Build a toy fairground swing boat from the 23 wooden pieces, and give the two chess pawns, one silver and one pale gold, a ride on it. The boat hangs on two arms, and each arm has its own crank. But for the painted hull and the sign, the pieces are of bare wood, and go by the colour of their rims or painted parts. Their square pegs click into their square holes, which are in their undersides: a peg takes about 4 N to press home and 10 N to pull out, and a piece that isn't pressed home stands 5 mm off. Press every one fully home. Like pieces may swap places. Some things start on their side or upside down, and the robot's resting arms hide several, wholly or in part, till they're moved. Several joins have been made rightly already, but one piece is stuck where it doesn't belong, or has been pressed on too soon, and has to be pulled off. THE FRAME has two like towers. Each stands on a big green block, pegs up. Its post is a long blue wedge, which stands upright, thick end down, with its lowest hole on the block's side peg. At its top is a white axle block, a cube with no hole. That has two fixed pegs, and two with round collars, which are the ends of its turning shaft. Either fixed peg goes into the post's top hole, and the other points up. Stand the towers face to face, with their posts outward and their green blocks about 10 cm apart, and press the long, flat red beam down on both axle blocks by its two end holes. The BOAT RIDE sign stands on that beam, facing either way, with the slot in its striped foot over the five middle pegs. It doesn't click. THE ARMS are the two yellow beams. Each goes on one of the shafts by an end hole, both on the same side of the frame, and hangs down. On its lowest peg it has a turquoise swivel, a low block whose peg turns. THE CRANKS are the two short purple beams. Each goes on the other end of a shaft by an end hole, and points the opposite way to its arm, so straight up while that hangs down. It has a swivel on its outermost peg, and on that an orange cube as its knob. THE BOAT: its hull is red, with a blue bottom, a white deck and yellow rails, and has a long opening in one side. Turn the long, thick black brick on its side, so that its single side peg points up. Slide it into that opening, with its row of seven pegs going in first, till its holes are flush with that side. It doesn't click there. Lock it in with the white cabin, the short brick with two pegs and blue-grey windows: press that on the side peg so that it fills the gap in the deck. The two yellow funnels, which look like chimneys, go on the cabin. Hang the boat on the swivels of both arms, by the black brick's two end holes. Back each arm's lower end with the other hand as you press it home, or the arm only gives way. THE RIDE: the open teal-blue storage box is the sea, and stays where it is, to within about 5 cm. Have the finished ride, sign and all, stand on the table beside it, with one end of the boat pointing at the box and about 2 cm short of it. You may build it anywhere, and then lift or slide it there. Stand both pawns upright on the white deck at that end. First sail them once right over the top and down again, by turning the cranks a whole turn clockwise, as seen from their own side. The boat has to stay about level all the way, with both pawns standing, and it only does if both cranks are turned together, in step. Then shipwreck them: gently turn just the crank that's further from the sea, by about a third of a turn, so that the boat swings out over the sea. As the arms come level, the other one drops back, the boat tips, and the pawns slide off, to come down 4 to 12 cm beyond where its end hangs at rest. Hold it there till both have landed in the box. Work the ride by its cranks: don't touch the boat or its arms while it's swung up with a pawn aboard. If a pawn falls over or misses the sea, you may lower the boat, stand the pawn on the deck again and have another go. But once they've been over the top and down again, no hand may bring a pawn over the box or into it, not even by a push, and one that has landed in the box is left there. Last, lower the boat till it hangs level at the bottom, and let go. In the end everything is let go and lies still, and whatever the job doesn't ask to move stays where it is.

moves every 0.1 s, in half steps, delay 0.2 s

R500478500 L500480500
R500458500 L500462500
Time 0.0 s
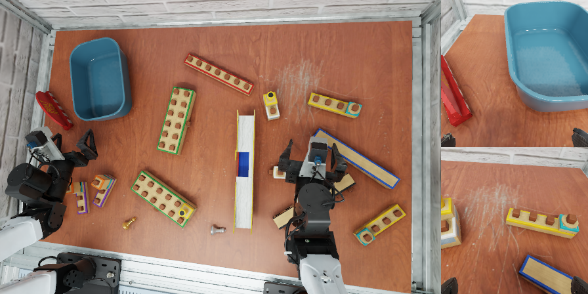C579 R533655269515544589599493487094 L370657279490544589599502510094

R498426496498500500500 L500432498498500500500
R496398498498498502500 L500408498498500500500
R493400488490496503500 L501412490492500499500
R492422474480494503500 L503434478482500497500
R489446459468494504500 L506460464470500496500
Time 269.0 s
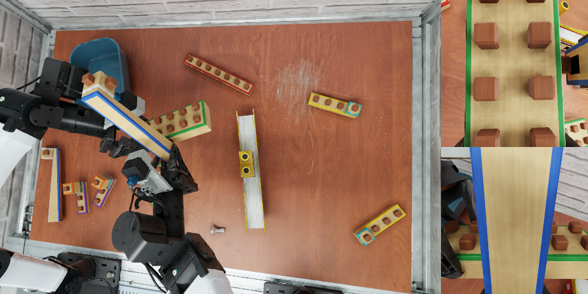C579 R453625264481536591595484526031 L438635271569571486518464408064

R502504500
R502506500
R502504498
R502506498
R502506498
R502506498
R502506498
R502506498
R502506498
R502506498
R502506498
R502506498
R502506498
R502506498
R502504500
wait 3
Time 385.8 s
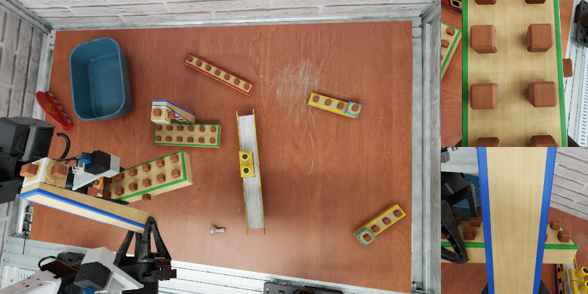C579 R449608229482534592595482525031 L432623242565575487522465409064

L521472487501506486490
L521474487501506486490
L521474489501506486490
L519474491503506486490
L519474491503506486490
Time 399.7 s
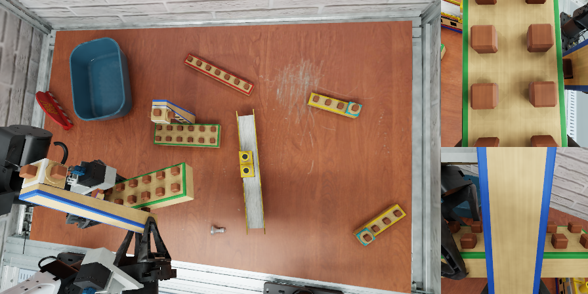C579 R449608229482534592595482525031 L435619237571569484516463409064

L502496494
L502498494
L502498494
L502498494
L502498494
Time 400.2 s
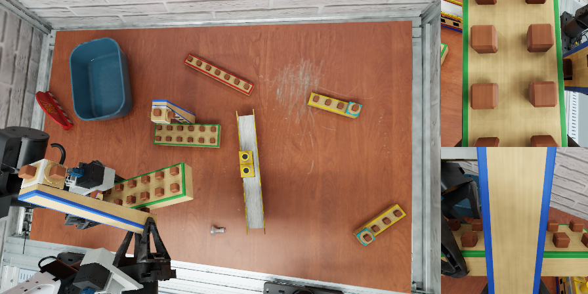C579 R449608229481534592595482526031 L435618237570570486517464408064

L502498494
L502498494
L500502502
L499504508
L499506512
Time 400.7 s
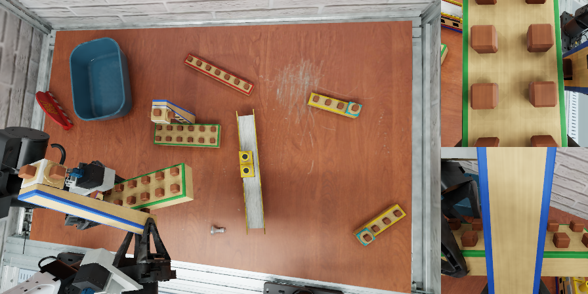C579 R449608229481535592595482526031 L435618237570570486517464408064

L499506516
L497508520
L497510522
L498510524
L498510524
L496508524
L496508524
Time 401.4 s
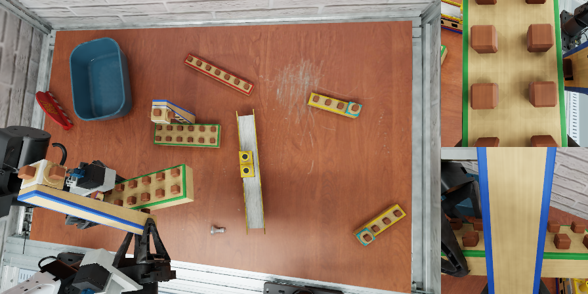C579 R449608229481535592595482526031 L435618237570569485515465408064

L496508526
L496508526
L496508524
L496508524
L496508524
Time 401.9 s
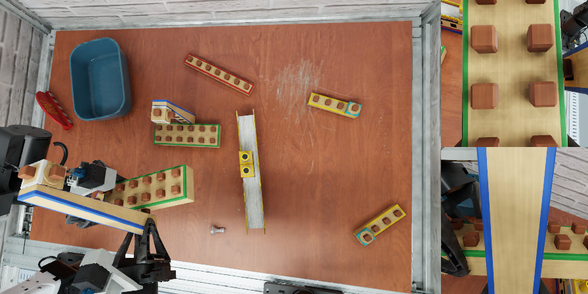C579 R449608229481535592595482526031 L436618237570569484514464408064

L496508524
L496508524
L495508522
L495508518
L495506516504496504490
L495506516504496504490
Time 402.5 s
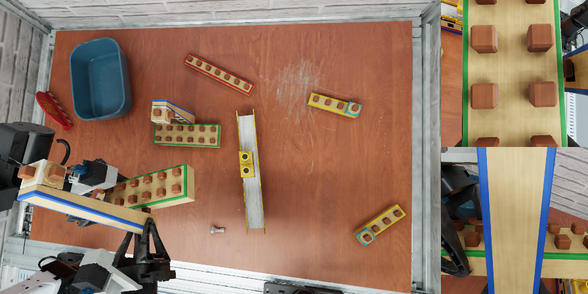C579 R449607229482534592595482526031 L436619238571568482513462409064

L495506516504496504490
L495506516504496504490
L495506516504496504490
L493506516504496504490
L495506514504496504490
L495506512504496504490
L497506510504498504490
L497506510504498504490
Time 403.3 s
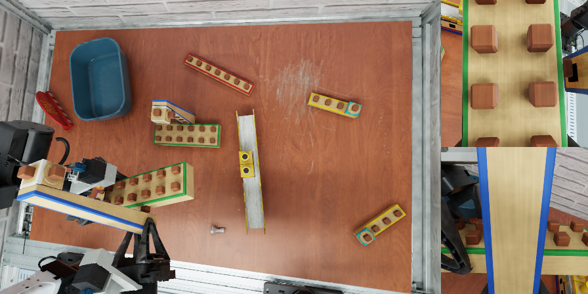C579 R449607229482534592595482526031 L436619238571568482514462409064

L497506510504498504490
L497506510504498504490
L497506510504498504490
L497506510504498504490
L497506510504498504490
L497506508504498506490
L496506506
L496506504
L496504502
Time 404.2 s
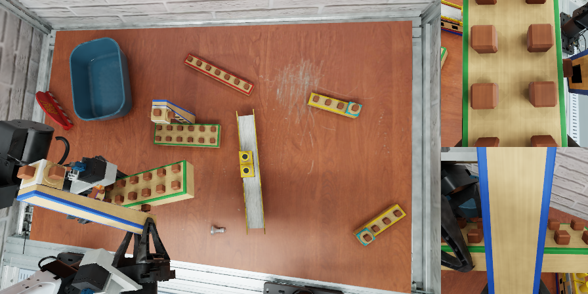C579 R449607229482534592595482526031 L436619239571568483514463408064

L496504502
L496504502
L496504500
L494504498500496502490
L494502496
L492502495
L492502493
L491502491
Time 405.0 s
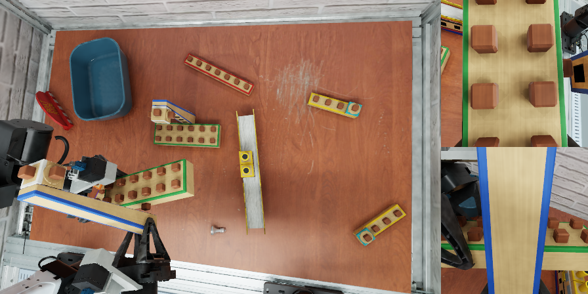C579 R449608229482534592595482526031 L436619240571569484514464408064

L493502488
L493502486
L493502486
L493502486
L493502486
L493502486
L495500488
L498500494
L498502498
L498504498
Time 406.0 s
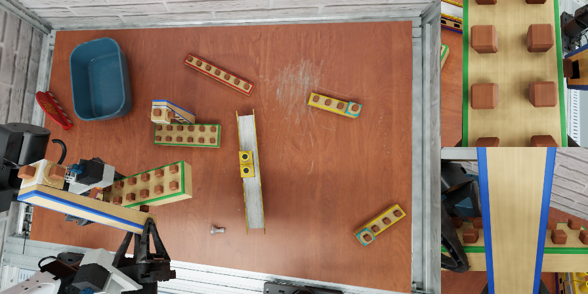C579 R449608229482534592595482526031 L435619238571569485516464408064

L500506498
L500504498
L500504498
L500504498
L500504498
L500504498
L500504498
L500504498
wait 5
L500500500500500502490
hold
L500500498
hold
